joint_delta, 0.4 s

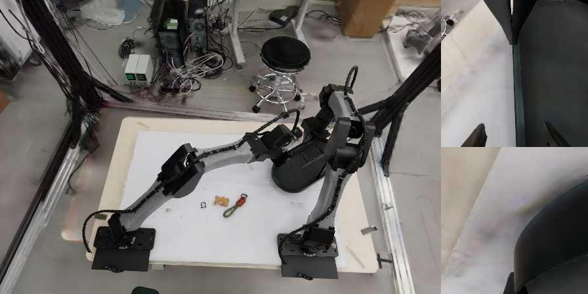R joints -10 131 109 -82 -12 47, 386 -340 49, -19 24 -95, -84 -54 3, 2. L joints -60 143 121 -25 -2 -2, 327 -247 65, 37 -58 -73, -84 -54 0, 53. Camera -159 -2 933, 50 0 -87, 3 -100 2

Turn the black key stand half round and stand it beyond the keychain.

R500497502501501501498 L497535534504488488499
